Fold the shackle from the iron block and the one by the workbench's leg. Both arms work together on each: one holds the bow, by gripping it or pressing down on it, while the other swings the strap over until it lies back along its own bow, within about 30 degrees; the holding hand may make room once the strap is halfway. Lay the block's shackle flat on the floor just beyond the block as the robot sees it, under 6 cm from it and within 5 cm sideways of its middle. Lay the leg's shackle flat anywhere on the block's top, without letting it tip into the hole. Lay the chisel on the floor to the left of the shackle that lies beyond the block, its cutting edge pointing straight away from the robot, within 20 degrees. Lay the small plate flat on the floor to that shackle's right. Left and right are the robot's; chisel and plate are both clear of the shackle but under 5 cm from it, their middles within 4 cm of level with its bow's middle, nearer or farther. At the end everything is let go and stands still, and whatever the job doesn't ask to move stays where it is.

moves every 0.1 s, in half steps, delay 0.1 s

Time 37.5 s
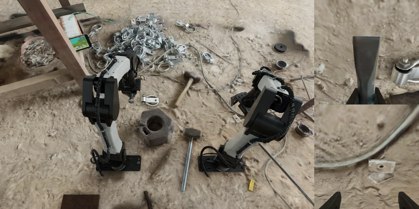C558 R596690356486599505543510410075 L465686377497600501600503500020

R502504475487504499500 L502496501
R502504475487504499500 L502496501
R502504475487504499500 L502496501
R502504475487504499500 L502496501
R501504479487504499500
R500504484489504499500
R500502490494504500500
R500502494
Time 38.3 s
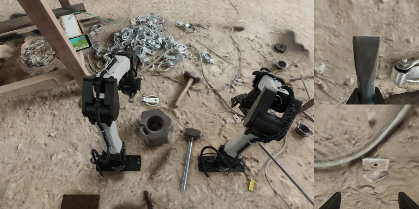C558 R597690353487599500542506409075 L466685377497600501600503500020

R499502496
hold
hold
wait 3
R501506496497500497500 L502506500
R505512497499498494500 L501512498
